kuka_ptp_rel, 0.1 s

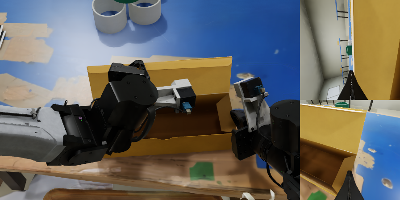R joints 42 119 68 20 -2 -2, 414 -25 79, 62 59 -51, 69 -72 0, 0. L joints -46 101 54 21 -52 67, 405 177 168, 95 16 -27, -26 -6 -96, 0. Camera 8 3 742, 49 19 -85, 34 -94 -1

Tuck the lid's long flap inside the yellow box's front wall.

L: PTP_REL {A1 -0.51, A2 1.67, A3 -1.47, A4 7.02, A5 -0.95, A6 3.87}
L: GRIP(0.6)
